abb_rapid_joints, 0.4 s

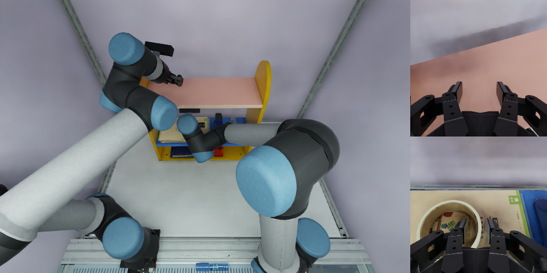R joints -146 -69 110 -168 -112 27, 524 104 203, 67 0 -74, 0 -100 0, 30. L joints -216 -109 107 -129 -79 -12, 497 164 480, 63 -22 -74, -34 -94 0, 50. Camera -133 32 898, 64 1 -77, 0 -100 -1
T_ROB_R: MoveAbsJ [-145.7,-69.2,110.3,-167.9,-112.2,26.9], vmax, fine, tool0;
T_ROB_R: g_MoveTo 29.5;
T_ROB_L: MoveAbsJ [-216.4,-109.1,107.4,-128.8,-79.1,-12.4], vmax, fine, tool0;
T_ROB_L: g_MoveTo 49.9;

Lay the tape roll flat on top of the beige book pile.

T_ROB_R: MoveAbsJ [-142.3,-70.8,115.1,-178.1,-118.1,26.2], vmax, fine, tool0;
T_ROB_R: g_MoveTo 29.6;
T_ROB_L: g_MoveTo 50.4;
